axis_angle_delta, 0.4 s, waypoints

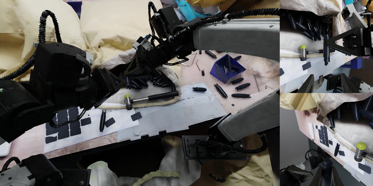R 252 -20 154, 3 82 -58, -2 -58 -82, 16. L 185 30 188, 47 -63 -62, -2 -71 71, 46. Camera -83 16 553, 53 -12 -84, -20 -98 1

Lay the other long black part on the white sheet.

right position: 0.0 0.0 0.0; rotation: -0.18 -0.80 -0.56 0.1; gripper: 0.0
left position: 2.4 -3.7 -3.9; rotation: 0.60 -0.19 -0.77 0.8; gripper: 4.5
